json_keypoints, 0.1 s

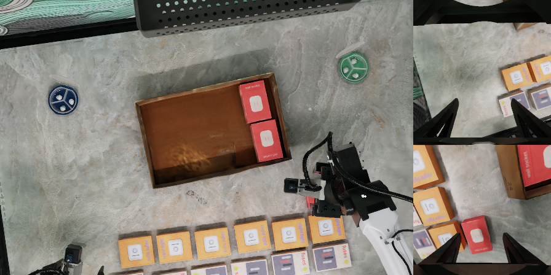R 304 -209 75, 4 25 -97, 97 -24 -2, 72. L 205 344 117, 44 -15 -89, -31 -95 1, 90. Camera 406 35 1273, 4 -1 -100, -14 -99 0
{"right": {"points": [298.6, -238.2, 191.1, 259.4, -197.7, 75.8, 348.3, -219.4, 74.2]}, "left": {"points": [152.3, 362.2, 223.0, 188.2, 292.2, 117.1, 222.1, 396.5, 116.4]}}

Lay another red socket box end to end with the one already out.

{"right": {"points": [309.3, -217.4, 216.7, 282.9, -168.8, 100.8, 361.9, -214.2, 99.7]}, "left": {"points": [152.3, 362.2, 223.1, 188.1, 291.8, 117.2, 222.3, 396.9, 116.5]}}
